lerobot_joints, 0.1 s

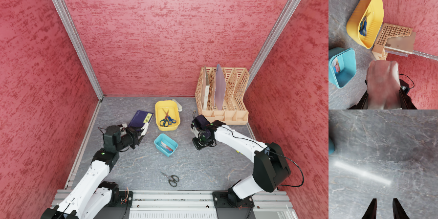R joints 31 90 62 -54 2 8, 260 -156 93, 15 5 -99, 39 -92 1, 22. L joints -12 49 29 0 31 -89, 279 160 216, 68 -67 -31, 35 -8 93, 37. Camera -125 58 885, 64 -1 -77, 0 -100 2
{"right_j1.pos": 30.9, "right_j2.pos": 89.6, "right_j3.pos": 62.2, "right_j4.pos": -53.7, "right_j5.pos": 1.6, "right_j6.pos": 7.8, "right_grip.pos": 23, "left_j1.pos": -11.8, "left_j2.pos": 49.5, "left_j3.pos": 28.6, "left_j4.pos": -0.3, "left_j5.pos": 30.9, "left_j6.pos": -89.4, "left_grip.pos": 40}

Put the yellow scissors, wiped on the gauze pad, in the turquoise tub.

{"right_j1.pos": 23.5, "right_j2.pos": 83.4, "right_j3.pos": 56.9, "right_j4.pos": -51.8, "right_j5.pos": 2.3, "right_j6.pos": 8.7, "right_grip.pos": 23, "left_j1.pos": -11.8, "left_j2.pos": 49.5, "left_j3.pos": 28.6, "left_j4.pos": -0.3, "left_j5.pos": 30.9, "left_j6.pos": -89.4, "left_grip.pos": 0}
